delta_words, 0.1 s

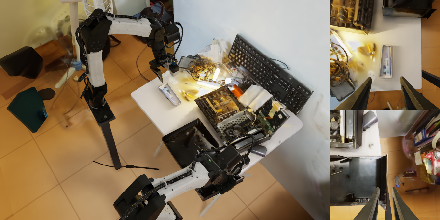R 212 1030 410, 40 89 21, 49 -2 -87, 27. L 4 1015 890, 26 91 -33, -82 3 -57, 61. Camera 1129, 0 82 57, 100 1 0

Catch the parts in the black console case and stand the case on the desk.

R up 12 near 1 tipright 1 open 1 L right 0 tipaway 0 open 1
